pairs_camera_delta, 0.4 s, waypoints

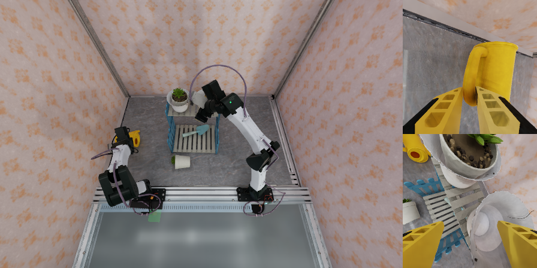R 3 -135 828, -42 -9 90, 40 -91 9, 90. L -449 82 992, -39 12 91, -14 -99 7, 20. Camera 985, -1 -50 -87

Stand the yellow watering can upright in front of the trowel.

R: position x=-6 y=-9 z=-3 rotation rx=+2.2 ry=-1.5 rz=+0.9 grip=+3 | L: position x=+0 y=+0 z=+0 rotation rx=+0.1 ry=+0.0 rz=+0.0 grip=-20
